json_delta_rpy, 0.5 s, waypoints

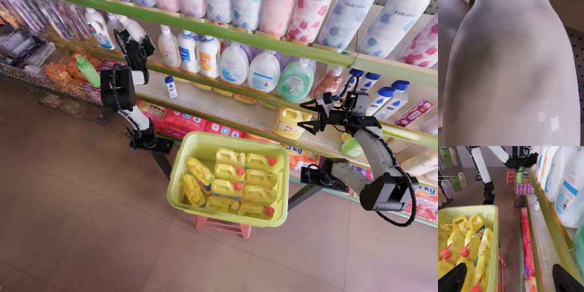R 149 -228 397, 6 97 -22, 100 -7 -3, 93. L 410 556 414, 94 34 3, 30 -86 42, 68. Camera -407 -17 1077, 45 10 -89, 22 -98 0

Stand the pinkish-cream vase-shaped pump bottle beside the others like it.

{"right": {"position": {"x": -0.2, "y": 0.1, "z": 0.1}, "grip": 1.00}, "left": {"position": {"x": 10.8, "y": -0.7, "z": -10.4}, "rotation": {"roll": 20.2, "pitch": 3.0, "yaw": 0.6}, "grip": 0.29}}
